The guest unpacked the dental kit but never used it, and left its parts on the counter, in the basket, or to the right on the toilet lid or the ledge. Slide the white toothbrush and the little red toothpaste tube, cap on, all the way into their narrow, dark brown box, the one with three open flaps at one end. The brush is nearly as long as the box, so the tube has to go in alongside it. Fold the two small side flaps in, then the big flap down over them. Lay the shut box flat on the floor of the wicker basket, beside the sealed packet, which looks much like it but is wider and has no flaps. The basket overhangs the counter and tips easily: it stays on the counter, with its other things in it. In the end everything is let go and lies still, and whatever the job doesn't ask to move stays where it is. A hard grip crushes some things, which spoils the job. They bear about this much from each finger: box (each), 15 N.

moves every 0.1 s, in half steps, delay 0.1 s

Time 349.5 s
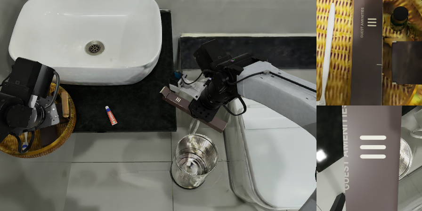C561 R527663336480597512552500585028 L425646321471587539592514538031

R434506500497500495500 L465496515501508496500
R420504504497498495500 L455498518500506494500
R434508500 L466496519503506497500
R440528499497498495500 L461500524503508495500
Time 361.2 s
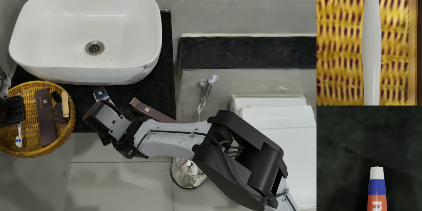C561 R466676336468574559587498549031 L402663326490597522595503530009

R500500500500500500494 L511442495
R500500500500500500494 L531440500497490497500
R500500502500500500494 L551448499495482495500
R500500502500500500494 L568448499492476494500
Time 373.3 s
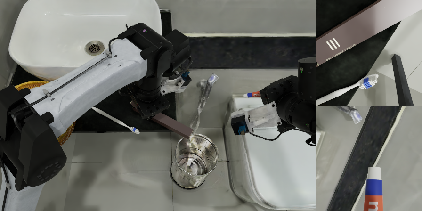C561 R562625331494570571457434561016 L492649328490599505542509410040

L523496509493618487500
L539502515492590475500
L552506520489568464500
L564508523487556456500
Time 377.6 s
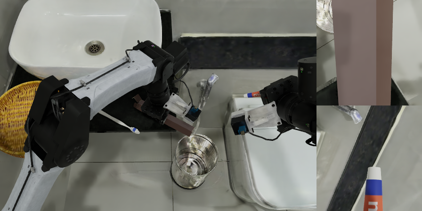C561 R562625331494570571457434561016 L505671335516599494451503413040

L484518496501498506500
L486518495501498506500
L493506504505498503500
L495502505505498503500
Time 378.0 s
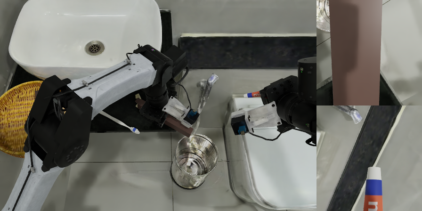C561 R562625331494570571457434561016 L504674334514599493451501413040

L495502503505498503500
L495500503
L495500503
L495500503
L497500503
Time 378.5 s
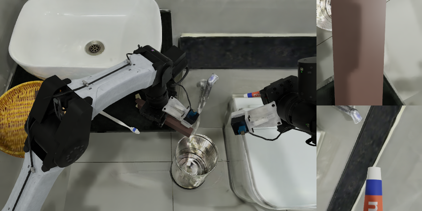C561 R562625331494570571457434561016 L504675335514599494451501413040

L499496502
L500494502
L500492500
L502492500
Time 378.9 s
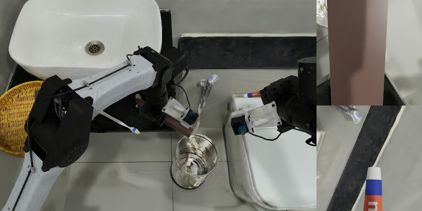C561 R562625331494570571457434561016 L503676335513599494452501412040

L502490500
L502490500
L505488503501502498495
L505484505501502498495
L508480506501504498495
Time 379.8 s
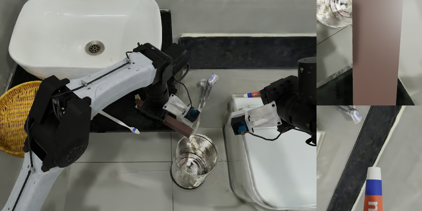C561 R562625331494570571457434561016 L504673336514599496452503412030

L502498500498506500495
L500504498496504501495
L500504498497504503495
L501504498496504501495
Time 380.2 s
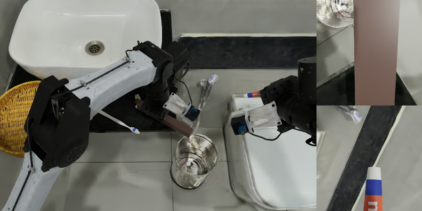C561 R562625331494570571457434561016 L504672336514599496451503413022

L502504500
L500510498
L499514496
L499516496
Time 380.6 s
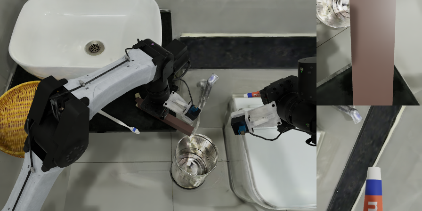C561 R562625331494570571457434561016 L505670337514599496450504413021

L500512498
L500506498
hold
hold
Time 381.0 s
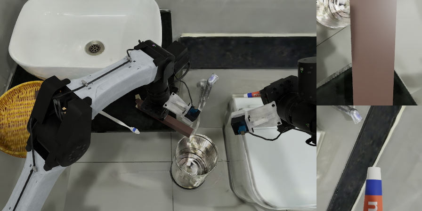C561 R562625331494570571457434561016 L504672336513599495450502414021

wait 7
L500496500502500500500
L500488500504500499500
L501484504518500491500
L500478508531500484500
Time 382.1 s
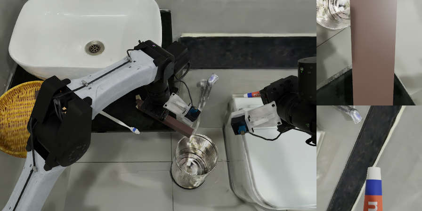C561 R562625331494570571457434561016 L505672336514599495450503414021

L501476512542500477500
L507474521549500473500
L514474531555498472500
L516474537557498471500
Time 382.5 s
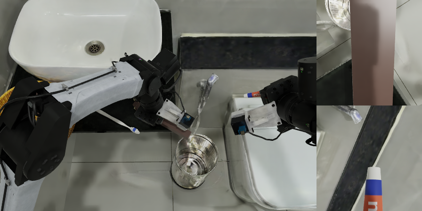C561 R562625331494570571457434561016 L503672334524597509450520415021

L517474541559498471500
L517474543559496471500
L519476549562496470500
L520478553564494467500
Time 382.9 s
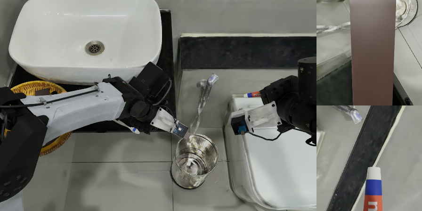C561 R562625331494570571457434561016 L502671333536589527454542422021

L517482551562494468500
L514484548561494470500
L511490543553494474500
L507494535546492480500
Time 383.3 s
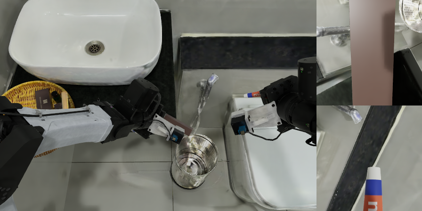C561 R562625331494570571457434561016 L504671337551570550464570438021

L503494528534492487500
L502492524521492493500
L498492517514494497500
L497494513508494500500
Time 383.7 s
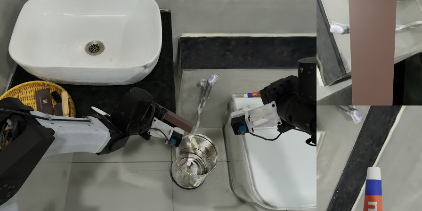C561 R562625331494570571457434561016 L505672339554562557468578446021

L495492512508494500500
L495494512506494500500
L497492511506494500500
L498494509506496500500
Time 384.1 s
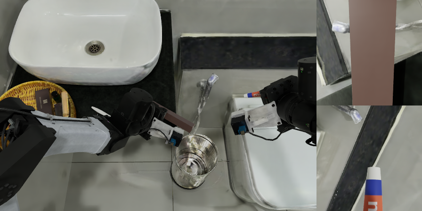C561 R562625331494570571457434561016 L505672340554561558468579447021

L500494506
L501494504
L502494501
L504496499
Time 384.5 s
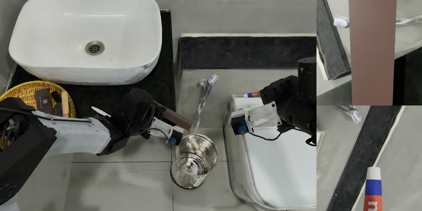C561 R562625331494570571457434561016 L504671341552560561469579448021

L504496499
L504496499
L504496499
L504496499
L504496499
L504496499
L502496500
L502496500500500498512
L502496500500500498512
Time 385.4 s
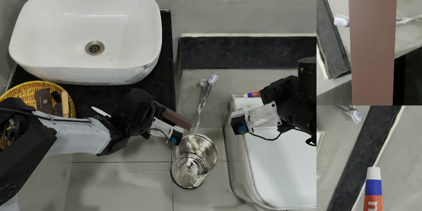C561 R562625331494570571457434561016 L504671341551560561469579448023

L502496500500500498507
L502496500
L502496500
L502496500
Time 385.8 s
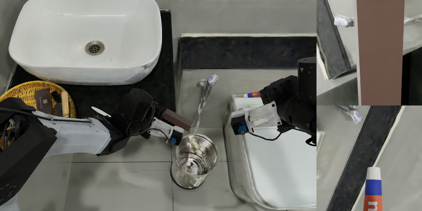C561 R562625331494570571457434561016 L504671341552560561469579448032

L498496492
L492494485
L486492477496500499500
L485482475494500500500
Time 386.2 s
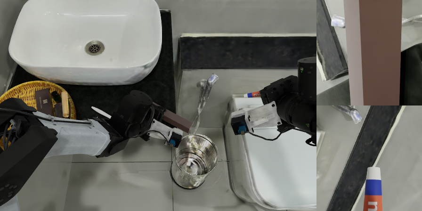C561 R562625331494570571457434561016 L504672339552561560468579448032

L486472479479500507500
L489464482468500512500
L496464491459502517500
L499468496453502518500
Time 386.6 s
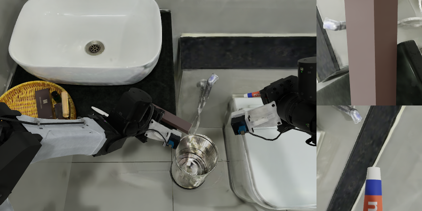C561 R562625331494570571457434561016 L503669336551567554465574442032

L494486491448502523500
L484504486443500527500
L479524481438500530500
L475534473436500533500
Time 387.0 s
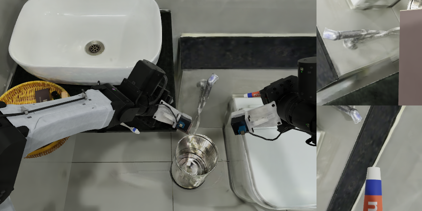C561 R562625331494570571457434561016 L508660340549577541460561432032

L474528471436502533500
L476520471438502530500
L474516471438502530500
L471516468438502530500
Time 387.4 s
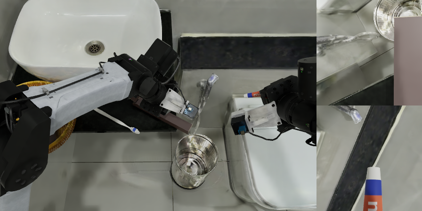C561 R562625331494570571457434561016 L510661341540589521454539420032

L468516463438502530500
L464514457438504530500
L460512455451504525500
L457512453462502520500
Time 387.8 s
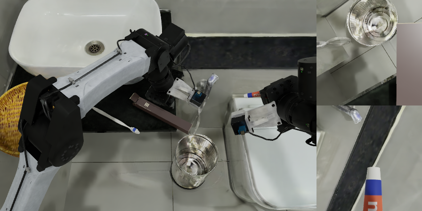C561 R562625331494570571457434561016 L512662343532595502451518415032

L455508452471502516500
L467504467480502511500
L476502477485502508500
L477502483487500507500
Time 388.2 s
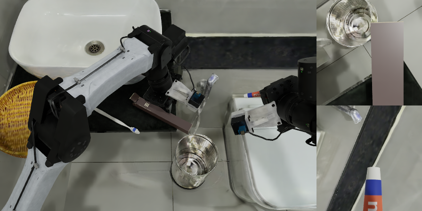C561 R562625331494570571457434561016 L510663339527596492450507414032

L482502488489500505500
L485504491493500504500
L492506494
L497504495
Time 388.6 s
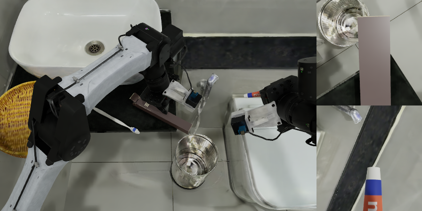C561 R562625331494570571457434561016 L507662338526596489450503414032

L499504496
L501504498
L502504500
L502504500
hold
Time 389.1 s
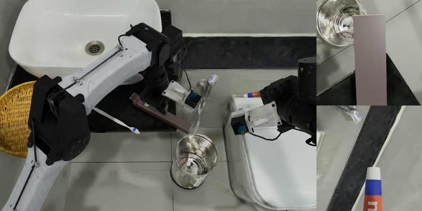C561 R562625331494570571457434561016 L507663338525596488450502414032

hold
hold
hold
L495510503504498507519
L489520505507498513519
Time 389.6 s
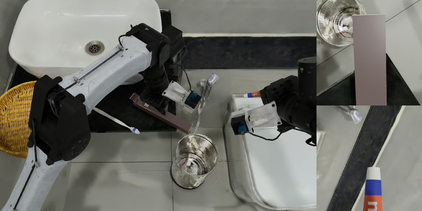C561 R562625331494570571457434561015 L507663338525596488450502414036

L482530509511496518511
L478536512514494523500
L485532512515494519500
L493526512514496513500
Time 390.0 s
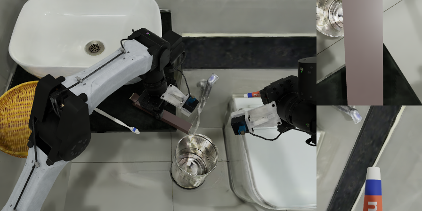C561 R562625331494570571457434561015 L504667338518598490450500413051

L495516512510496508500
L497510513510496506500
L499510511509498504500
L498514509507498504500
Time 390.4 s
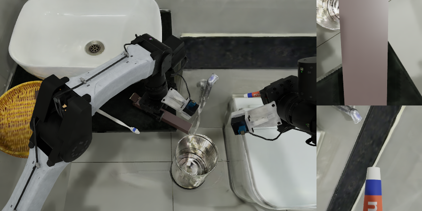C561 R562625331494570571457434561015 L504671338515599492451501413051

L498516507505498503500
L500514508507498502500
L500518506505498503500
L499512504505498503500
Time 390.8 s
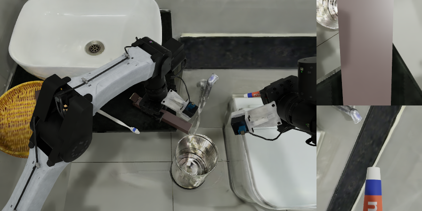C561 R562625331494570571457434561015 L503673339515599493451501413051

L500506506505498503500
L497504505505498503500
L497504505505498503500
L497502505505498503500
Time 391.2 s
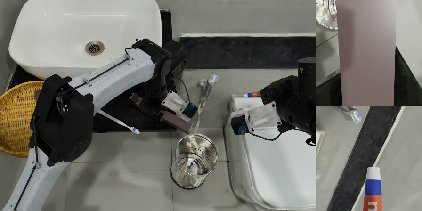C561 R562625331494570571457434561015 L504674339515599493451501413051

L499500504505498503500
L499496504
L499496502
L500496502
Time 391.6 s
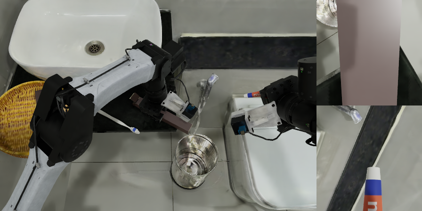C561 R562625331494570571457434561015 L503675339514599494451502413051

L500494502
L502494501
L502494501
L502494500
L502494501500500500495
L500494502500500500495
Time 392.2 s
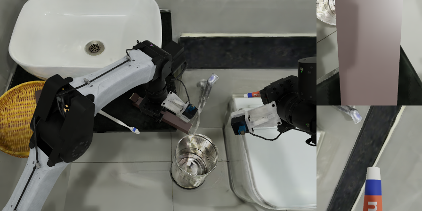C561 R562625331494570571457434561015 L503675339513599495452502412051

L502494501502500500495
L500494500500500500495
L500494500500500500495
L500496500500500500495
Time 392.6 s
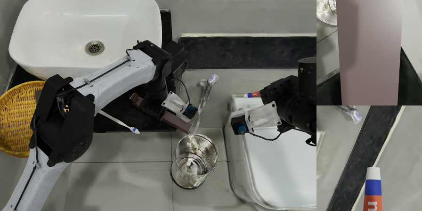C561 R562625331494570571457434561015 L503675339513599495452502412043

L500496502500500500495
L500498500500500500495
L500498500500500500495
L500502498500500500495
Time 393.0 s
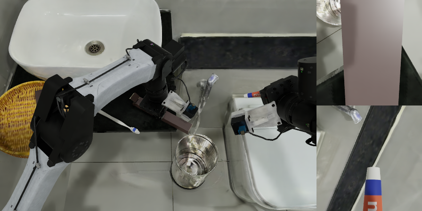C561 R562625331494570571457434561015 L503674339513599495452502412036

L498502499500500500495
L498502500500500500495
L500502498500500500495
L500502498500500500495
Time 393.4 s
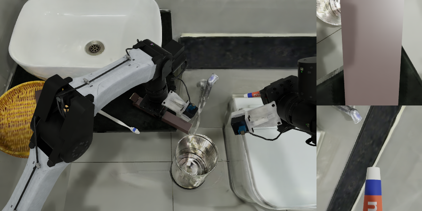C561 R562625331494570571457434561015 L503674339513599495452502412029

L500502500
L498502500
L500490498
L500478498
L494450493500494502500
L490422486500488502500
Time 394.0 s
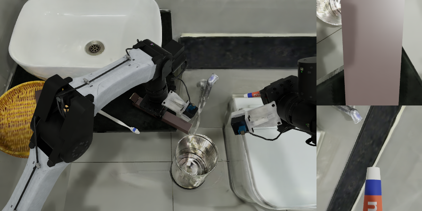C561 R562625331494570571457434561015 L503674339513599495452501412027

L493414487502486501500
L485402481507478502500
L473404474508468506500
L470426472504470507500
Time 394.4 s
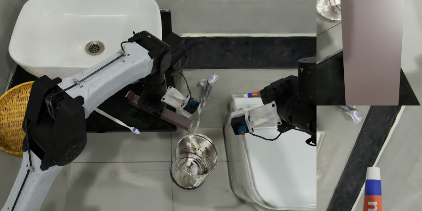C561 R562625331494570571457434561015 L501664337512599497459502409027

L461436467503464512500
L454446464502458514500
L444446457501452518500
L442434457502450518500
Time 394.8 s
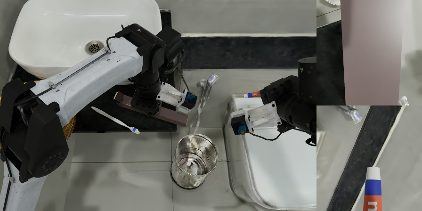C561 R562625331494570571457434561015 L496654331507600500475502403027

L460448471501420512500
L473470484498390509500
L486492493493366506500
L491502496493354504500
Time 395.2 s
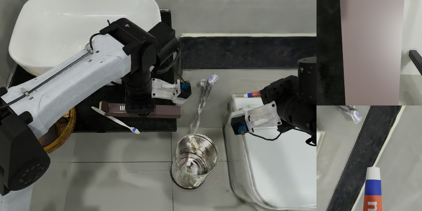C561 R562625331494570571457434561015 L491646327502600502514502401027

L493502498493346504500
L496500499493344504500
L499496502494342501500
L499496502494342501500
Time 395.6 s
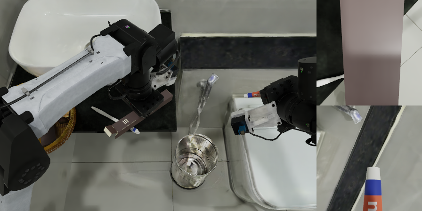C561 R562625331494570571457434561015 L490647326499600499576500434027

L499496502496342501500
L499496502496342501500
L499496502496340501500
L499496502496340501500
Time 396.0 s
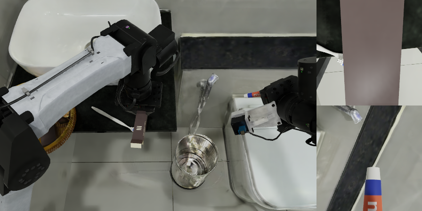C561 R562625331494570571457434561015 L490647325500600496600500504027

L500494502496340499500
L500494502496342499500
R472492497502498500500 L494492508490378494500
R442484492502494501500 L485490514486414487500
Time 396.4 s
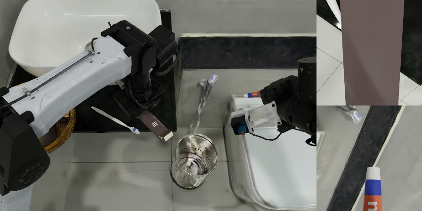C561 R562625331494570571457434561015 L491647325503600494571502570027

R430480491504494501500 L483490515485446481500
R428474493505498503500 L476488520482462480500
R432474492505500503500 L478486518481470476500
R438474493 L483486513481476476500
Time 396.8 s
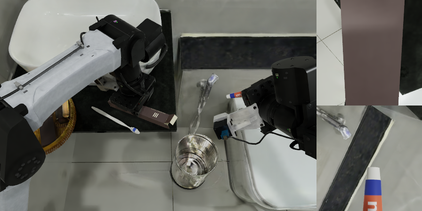C561 R548623329487568572453432556015 L489647328512599488547505588027

R438474491505502503500 L483486513481478476500
R436474492504502501500 L482488511479480474500
R438478491504502501500 L484490508480482476500
R434482494502502501500 L482492509477480475500
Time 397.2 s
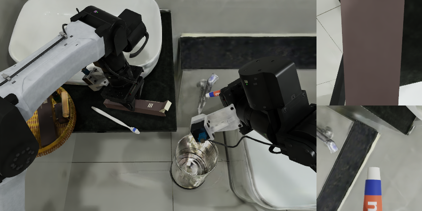C561 R535619327483566573451430552015 L486646331526595483537507592027

R437486495502502501500 L481494507477480475500
R446488497 L482498502476482477500
R455500503 L489500499482488484500
R467506506504506501500 L498502492485494491500
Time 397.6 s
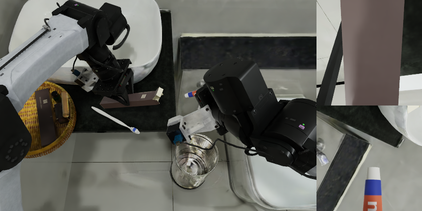C561 R524617326481565573450429550015 L482644334538590479529510595027

R471512507504506501500 L501504489488498495500
R477506508504504501500 L499506490489498497500
R479506507 L498508492489498499500
R484508508 L498508490490498501500
